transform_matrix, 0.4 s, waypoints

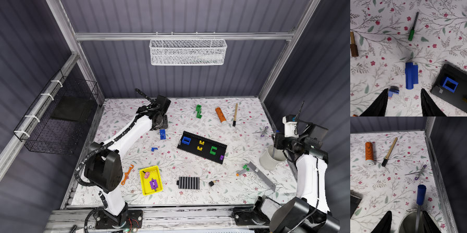R 290 -427 204, 75 -7 -65, -8 -100 1, 44. L 399 139 169, 50 3 -87, 10 -99 3, 46. Camera -123 62 872, 63 -1 -78, -2 -100 0
right matrix: 0.651 -0.083 0.754 0.290 -0.049 -0.997 -0.067 -0.427 0.757 0.007 -0.653 0.204; gripper: 0.044
left matrix: 0.862 0.098 0.498 0.399 0.098 -0.995 0.026 0.139 0.498 0.027 -0.867 0.169; gripper: 0.046

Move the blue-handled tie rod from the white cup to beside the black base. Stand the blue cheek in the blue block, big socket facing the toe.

right matrix: 0.593 -0.081 0.801 0.282 -0.048 -0.997 -0.065 -0.449 0.804 0.000 -0.595 0.190; gripper: 0.043
left matrix: 0.858 0.125 0.498 0.410 0.106 -0.992 0.067 0.129 0.502 -0.005 -0.865 0.140
